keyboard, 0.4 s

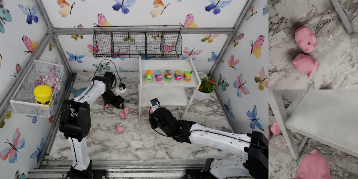R 105 703 406, -31 57 76, 91 -5 41, 24. L -88 759 491, 39 92 2, 77 -32 -55, 49. Camera 872, 0 77 63, 100 -1 0

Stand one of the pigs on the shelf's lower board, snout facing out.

R> d4 r13 w2 i4 e7 j1 x5 L> a22 f8 w27 k1 q15 j6
